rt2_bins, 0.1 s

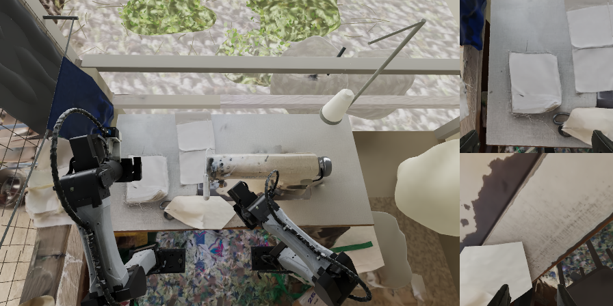R 156 -97 87, 10 9 -99, -79 -61 -13, 41. L 273 281 310, 49 3 -87, 2 -100 -2, 93. Camera 21 3 1018, 38 -5 -93, -3 -100 4

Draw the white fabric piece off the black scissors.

0 128 130 125 128 129 127 144 128 128 128 128 128 128 0
